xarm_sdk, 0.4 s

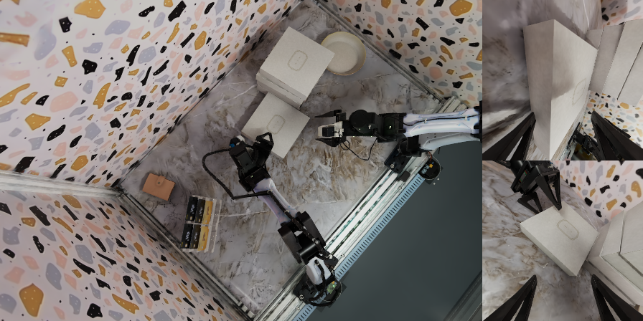R 323 -122 114, 72 36 -59, 63 -69 36, 78. L 447 29 55, 15 -80 -58, 15 -56 81, 80. Camera 367 282 1164, 10 -13 -99, -79 -62 0
right.set_servo_cartesian([323.0, -122.2, 113.9, 148.9, -46.3, 66.2])
right.set_gripper_position(709)
left.set_servo_cartesian([447.0, 28.8, 55.1, 125.4, 1.9, 11.9])
left.set_gripper_position(726)

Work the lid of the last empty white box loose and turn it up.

right.set_servo_cartesian([319.1, -123.9, 108.8, 149.8, -45.9, 64.5])
right.set_gripper_position(720)
left.set_servo_cartesian([448.0, 30.9, 54.2, 126.0, 1.6, 12.5])
left.set_gripper_position(721)
